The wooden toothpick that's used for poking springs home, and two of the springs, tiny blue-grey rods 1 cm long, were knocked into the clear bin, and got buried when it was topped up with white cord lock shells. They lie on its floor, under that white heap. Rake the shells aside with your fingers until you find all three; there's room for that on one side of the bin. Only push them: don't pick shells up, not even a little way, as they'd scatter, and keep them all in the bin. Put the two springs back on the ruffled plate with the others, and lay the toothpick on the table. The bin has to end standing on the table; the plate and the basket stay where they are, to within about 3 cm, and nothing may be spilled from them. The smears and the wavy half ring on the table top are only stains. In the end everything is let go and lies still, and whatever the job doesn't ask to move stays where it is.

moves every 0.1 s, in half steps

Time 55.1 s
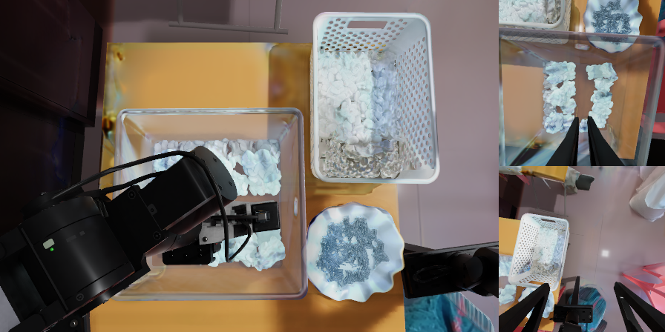C582 R600585291494588547599500514092 L488621246533594504507502400014

L425570505492512519500
L443554507494510513500
L452550514497510510500
L454554517499512508500
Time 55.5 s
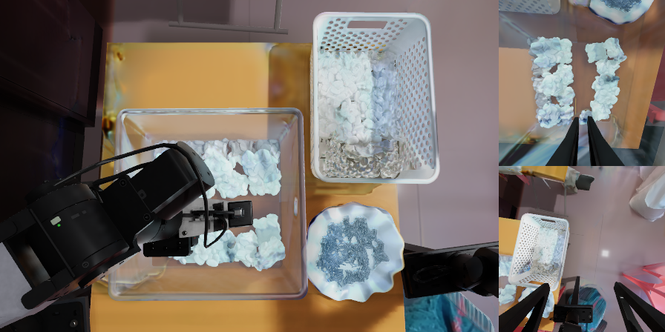C582 R600585291494588547599500514092 L479630246526597500504499400014

L441566519499512512500
L454552517499510510500
L462558518501508510500
L467566520503508508500
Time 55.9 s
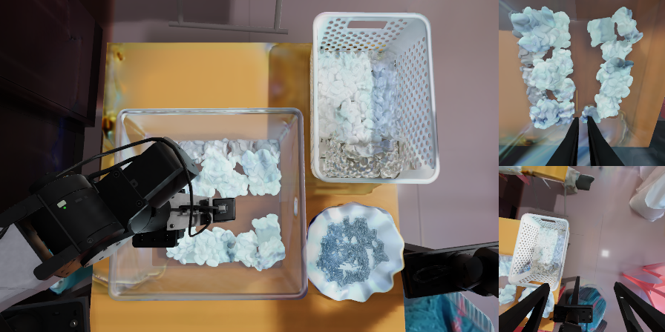C582 R600585291494588547599500514092 L472638248521598499501499400014

L465570520501508510500
L471572521501506508500
L483568520501506506500
L486572514499504508500
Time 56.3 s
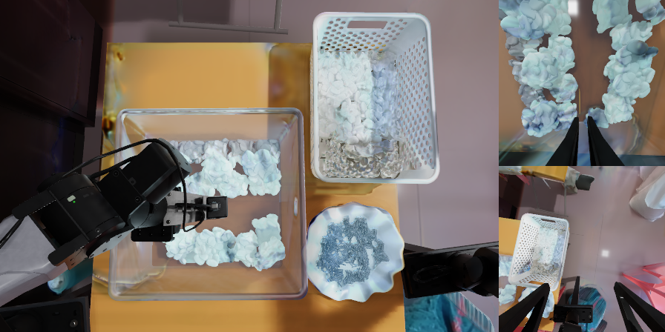C582 R600585291494588547599500514092 L469645249521598501500501400014

L486568512497504510500
L484566512497502510500
L482562512495502509500
L483556510495502511500
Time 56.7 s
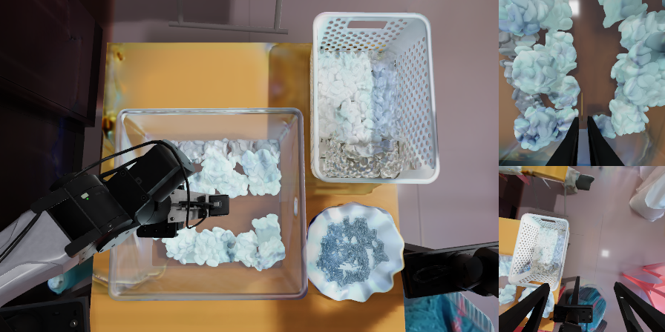C582 R600585291494588547599500514092 L469650251521598502500502400014

L483554508495502511500
L483554506495502511500
L481550504493502511500
L484544500493502509500
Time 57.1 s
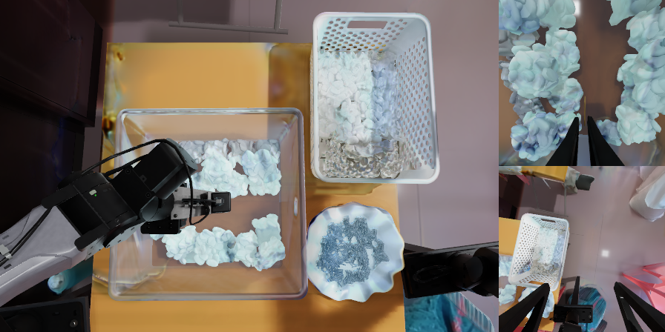C582 R600585291494588547599500514092 L470653252522598503500503400014

L486538498493502507500
L484534496493502507500
L484532496493502509500
L484532496493502509500
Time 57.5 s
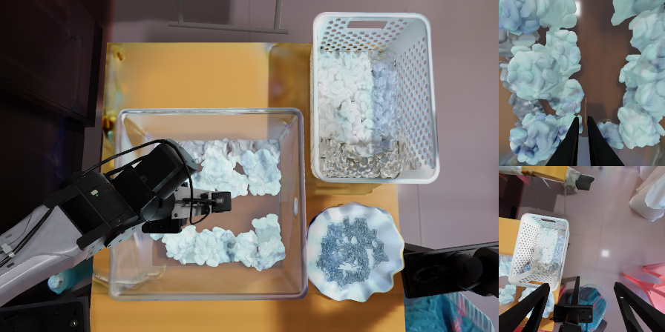C582 R600585291494588547599500514092 L470654252522597504500504400014

L484530496493502509500
L482532496493502509500
L483532494493502509500
L483530494493502509500
L486522496493502507500
L492510499
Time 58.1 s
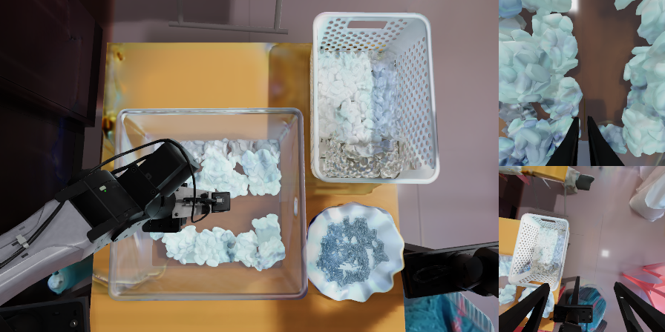C582 R600585291494588547599500514092 L469657252519598501499501400014

L496502498
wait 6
L505500493
L507504489
L507504489
L505510491
L505516491
L503520494
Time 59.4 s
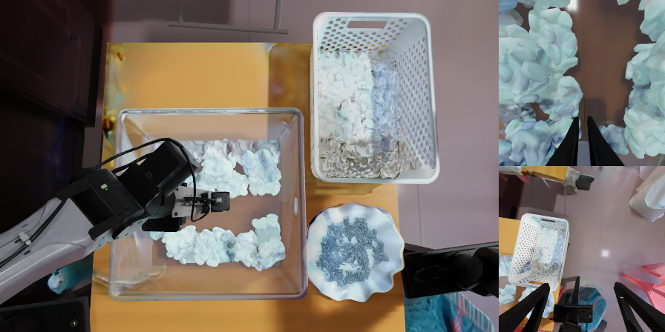C582 R600585291494588547599500514092 L468658252518598500499501400014

L498524496
L498520496
L500514496
L504510498
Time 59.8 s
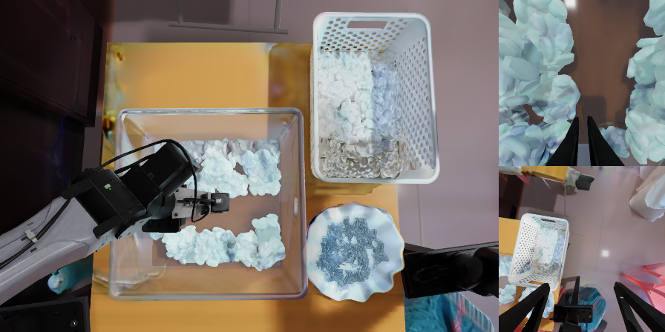C582 R600585291494588547599500514092 L468660251517599499499499400014

L504508498
L504508498
L504508498
L504506500
L506504501
